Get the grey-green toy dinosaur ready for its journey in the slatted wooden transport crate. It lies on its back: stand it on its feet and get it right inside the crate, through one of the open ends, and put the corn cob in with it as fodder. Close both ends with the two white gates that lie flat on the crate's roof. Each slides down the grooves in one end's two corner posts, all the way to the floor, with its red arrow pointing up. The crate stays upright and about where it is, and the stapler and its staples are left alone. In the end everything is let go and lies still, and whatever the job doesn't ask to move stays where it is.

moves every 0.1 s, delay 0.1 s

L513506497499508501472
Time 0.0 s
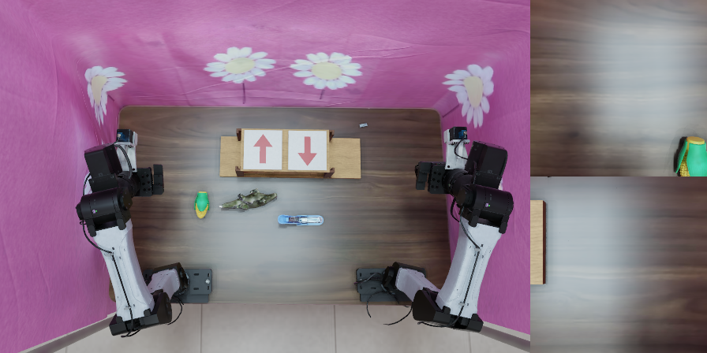C580 R602757303498590543600504498095 L424758301501590543600499499095

L526512495499516501472
L536516492499523502485
L540513491501527502500
L541510492502528502500
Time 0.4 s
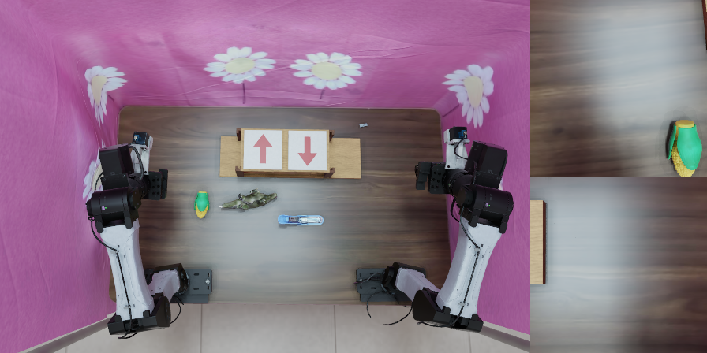C580 R602757303498590543600504498095 L433764299507592538598500481067

L542511493502528501500
L543512493502528501500
L542513493501528500500
L542512493502528500500
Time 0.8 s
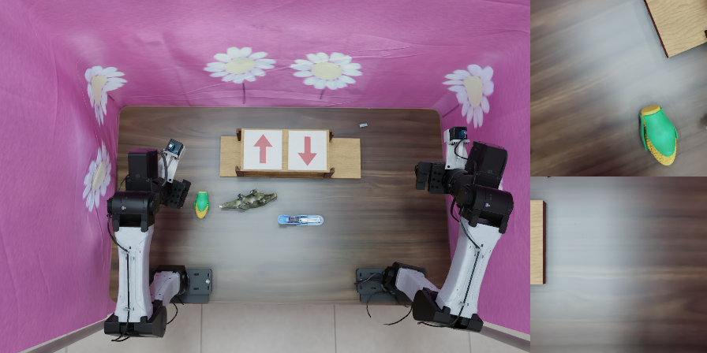C580 R602757303498590543600504498095 L446769297515593533589502454067

L542512493502528500500
L543513492501528499500
L543513492501528499500
L543514492500528499500
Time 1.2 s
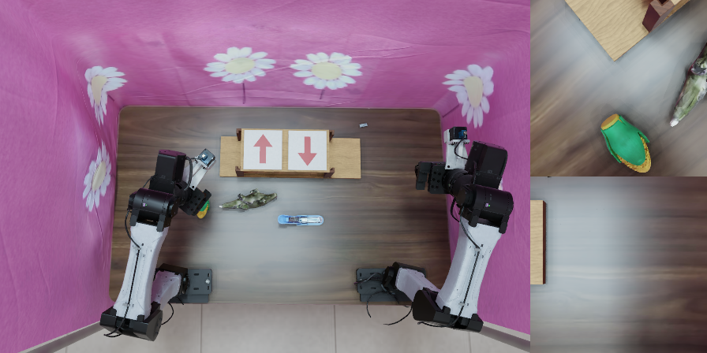C580 R602757303498590543600504498095 L458774294522594528572503431067

L543516492499528500500
L540516493499526500500
L535514494499523499500
L530511495499519499500
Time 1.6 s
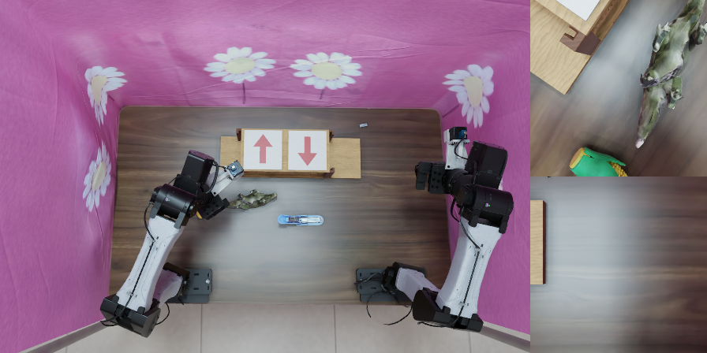C580 R602757303498590543600504498095 L470779292526594519551503414067

L521507496500513498500
L518506496499512498500
L516505495499511498500
L517506495498511498500
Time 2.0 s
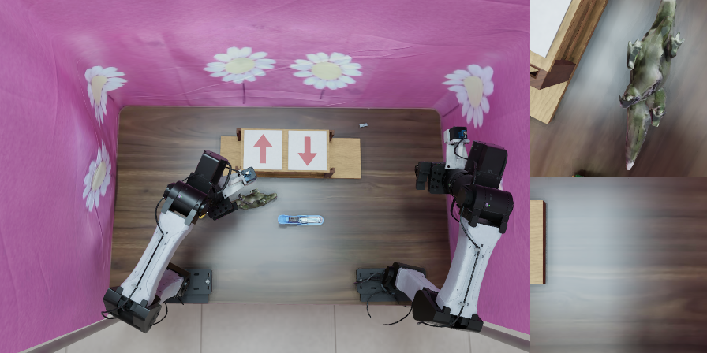C580 R602757303498590543600504498095 L475782291528595516541504409067

L516505494498510498500
L514504495498509498500
L514503495499508498500
L514504495499508498500
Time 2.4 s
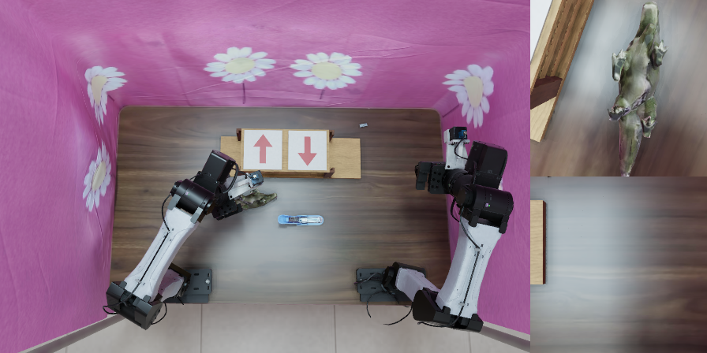C580 R602757303498590543600504498095 L478783291529595514534503406067

L513503495498508498500
L510503495498506498500
L507502496498504498500
L506500496499503498500
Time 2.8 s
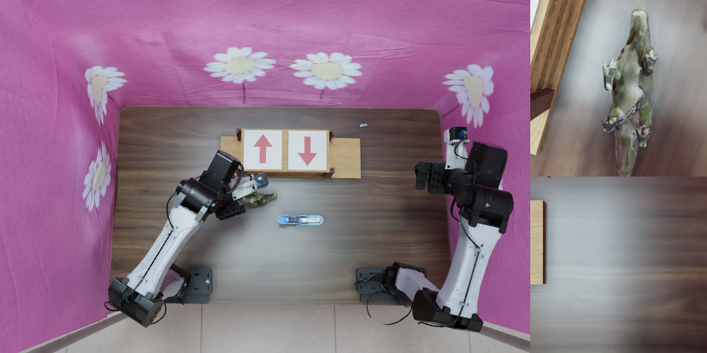C580 R602757303498590543600504498095 L480784290529595513530503405067

L506500496498503498500
L505500495498503498500
L505500496498503498500
L504500496498502498500
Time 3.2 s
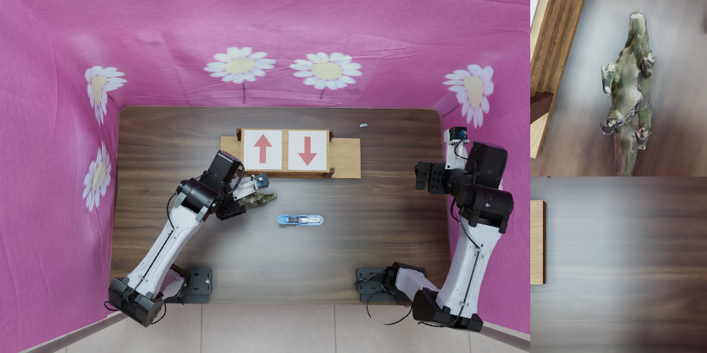C580 R602757303498590543600504498095 L481784290530595512529503404067

L503500497
L502500498
hold
hold
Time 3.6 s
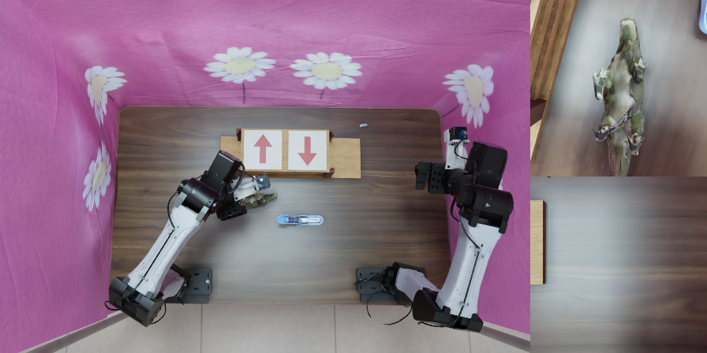C580 R602757303498590543600504498095 L482784290531594510528501404067

hold
hold
L500514500
L502529501
L503541501501501501500
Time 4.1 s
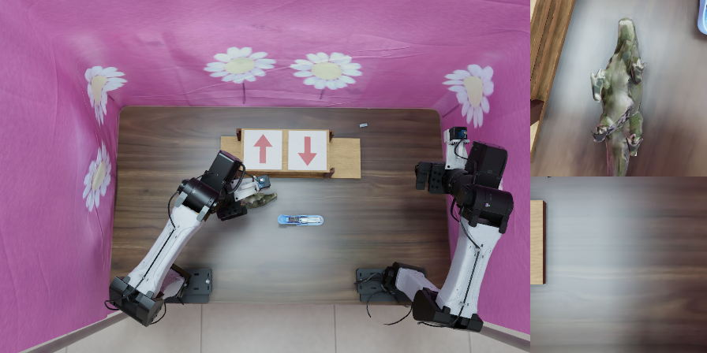C580 R602757303498590543600504498095 L482788289531595509527500404067

L506542504
L509540509505500498500
L509539512505499498500
L510540513505499498500
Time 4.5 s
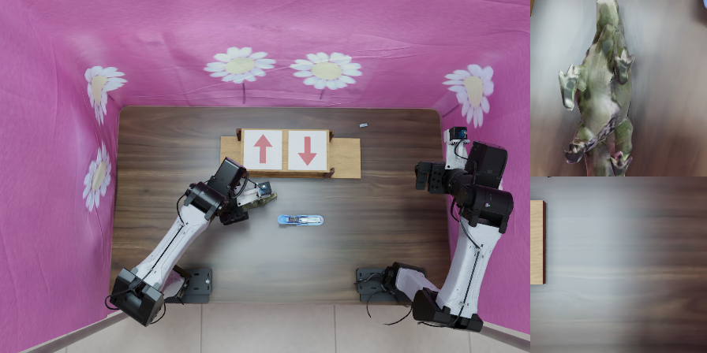C580 R602757303498590543600504498095 L483803287529595506525498403067

L512540514505498498500
L513537514505498498500
L511526513505497498500
L510520514505497498500
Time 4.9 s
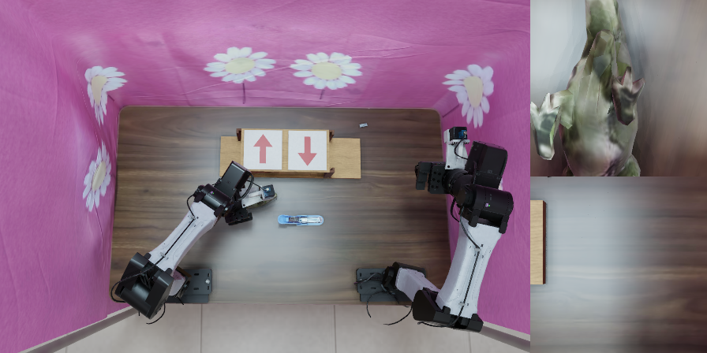C580 R602757303498590543600504498095 L485815288530595505524498403067

L509517513505497498500
L508518511504497499500
L506518508503497500500
L504514507503497500500
